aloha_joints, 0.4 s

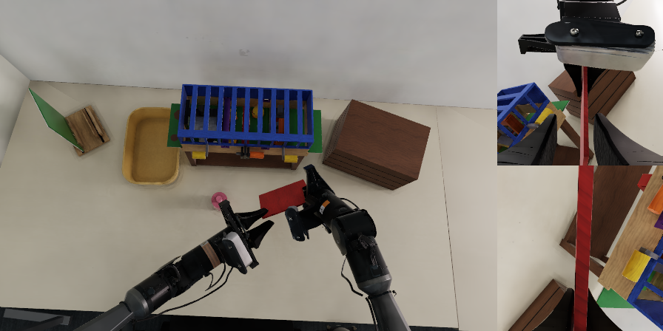R joints 18 86 -73 1 49 -99, 366 -165 233, 50 17 -85, 74 42 52, 4. L joints -50 87 -46 9 -27 25, 288 -61 277, 59 -79 -17, -74 -44 -51, 26. Camera 195 -3 1002, 28 -2 -96, 5 -100 3
[-0.867, 1.524, -0.805, 0.154, -0.464, 0.428, 0.26, 0.318, 1.499, -1.280, 0.016, 0.848, -1.729, 0.04]

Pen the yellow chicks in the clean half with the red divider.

[-0.868, 1.569, -0.824, 0.204, -0.512, 0.395, 0.26, 0.315, 1.500, -1.281, 0.017, 0.849, -1.731, 0.00]
